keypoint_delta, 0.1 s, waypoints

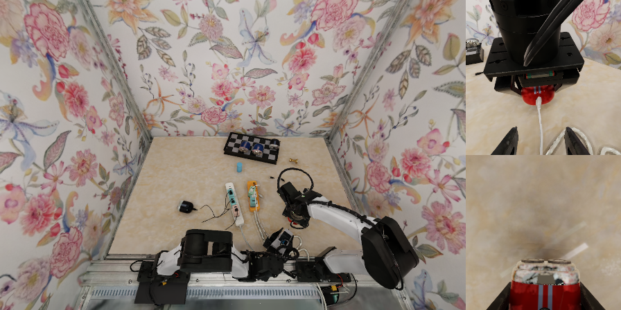R 270 836 344, 19 95 23, 83 -3 -56, 57. L 209 804 257, 63 16 76, 77 2 -64, 44. Camera 890, -1 77 64, 100 1 0

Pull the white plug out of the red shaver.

R501496498504501491485504502 L515513517492491511496491502
